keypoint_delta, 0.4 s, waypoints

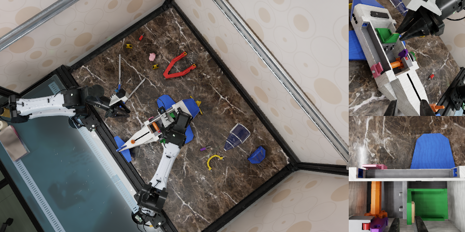R -36 1211 151, -29 87 40, 85 5 52, 16. L -221 1142 189, 83 45 -34, -2 -57 -82, 24. Camera 1346, 0 99 15, 100 0 0

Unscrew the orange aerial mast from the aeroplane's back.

R506467487507500509500498504 L500500500500503504500497496
